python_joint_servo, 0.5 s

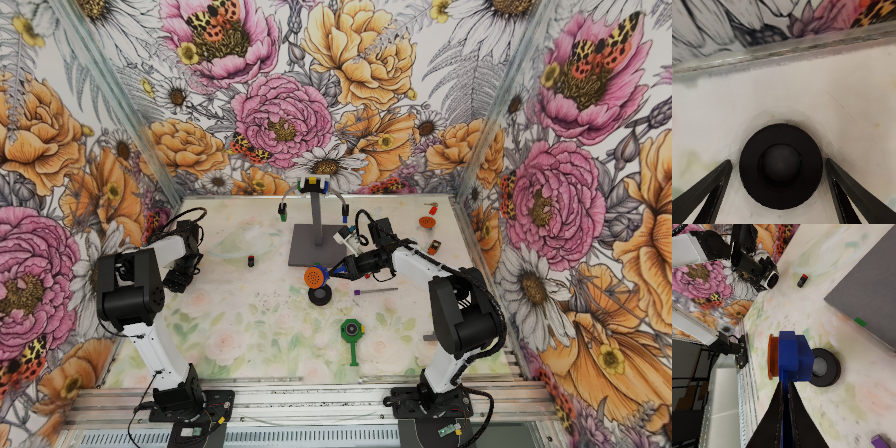R joints 18 98 62 -26 -57 -5, 306 -58 138, -1 88 -48, 61 -38 -70, 7. L joints 10 114 71 -38 -28 -67, 366 447 21, 7 48 -87, 98 -18 -2, 94. Camera -140 -58 887, 64 -1 -77, -1 -100 0
right.servo_j([0.315, 1.716, 1.081, -0.456, -1.001, -0.082])
right.gripper.move(0.007)
left.servo_j([0.182, 1.982, 1.245, -0.667, -0.485, -1.164])
left.gripper.move(0.094)

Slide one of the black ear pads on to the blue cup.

right.gripper.move(0.000)
left.servo_j([0.182, 1.983, 1.245, -0.665, -0.483, -1.162])
left.gripper.move(0.035)
